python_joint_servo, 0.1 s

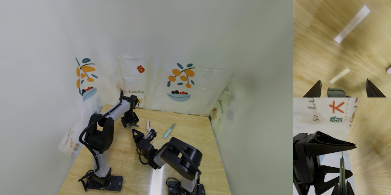R joints 58 107 28 67 22 94, 282 99 104, 80 57 -18, -15 -11 -98, 9. L joints -16 111 87 -70 3 -49, 331 132 84, -7 -3 -100, 57 -82 -2, 61. Camera -67 3 838, 67 4 -74, 8 -100 2
right.servo_j([1.005, 1.862, 0.483, 1.170, 0.386, 1.645])
right.gripper.move(0.009)
left.servo_j([-0.273, 1.931, 1.515, -1.220, 0.055, -0.862])
left.gripper.move(0.061)

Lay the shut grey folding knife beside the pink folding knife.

right.gripper.move(0.000)
left.servo_j([-0.286, 1.856, 1.453, -1.216, 0.052, -0.899])
left.gripper.move(0.062)
